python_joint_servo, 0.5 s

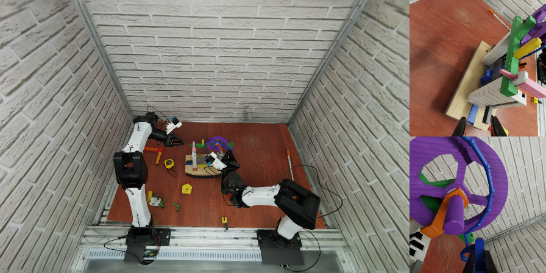R joints 57 97 38 68 63 -73, 335 -71 229, 99 -11 6, -10 -41 90, 9. L joints 2 119 109 -78 58 55, 413 177 205, 5 -84 -53, -82 -34 46, 25. Camera -107 56 915, 62 -1 -79, 1 -100 2
right.servo_j([0.992, 1.686, 0.667, 1.178, 1.098, -1.276])
right.gripper.move(0.009)
left.servo_j([0.040, 2.078, 1.908, -1.356, 1.006, 0.954])
left.gripper.move(0.025)

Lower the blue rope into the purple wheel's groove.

right.servo_j([1.001, 1.698, 0.681, 1.184, 1.103, -1.270])
right.gripper.move(0.000)
